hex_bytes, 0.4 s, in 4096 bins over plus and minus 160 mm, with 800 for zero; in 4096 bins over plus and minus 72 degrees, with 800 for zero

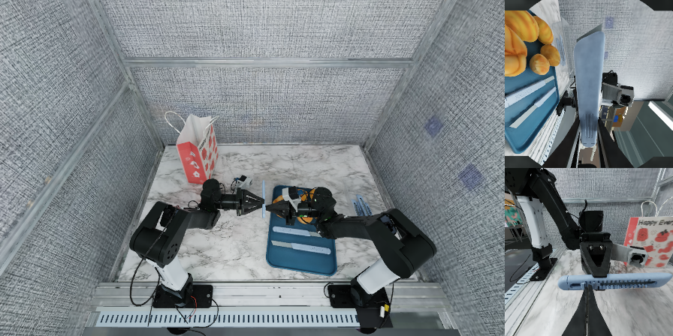R 58 690 381, -100 3 5, 5 5 100, 0. L 29 686 399, 100 0 -6, 0 -100 1, 23. Camera 876, 0 77 63, 100 0 0

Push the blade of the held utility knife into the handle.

8057857FB7FD8027FEFFF7FA8068008017FD804FFF
